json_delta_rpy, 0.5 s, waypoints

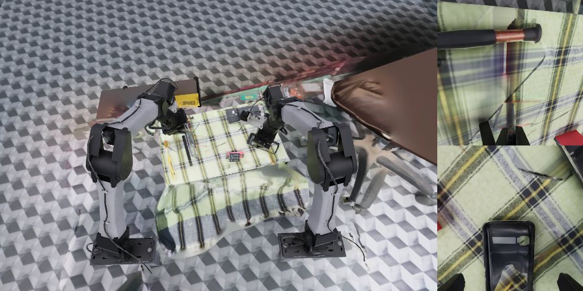R 396 -180 49, 12 23 -97, 89 -46 0, 86. L 439 115 51, 11 -40 -91, 24 -88 42, 8. Camera -103 -17 950, 46 0 -89, -3 -100 -2

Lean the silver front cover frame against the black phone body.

{"left": {"position": {"x": 0.3, "y": 2.0, "z": -3.0}, "rotation": {"roll": -0.3, "pitch": -0.6, "yaw": 0.1}, "grip": 0.00}}
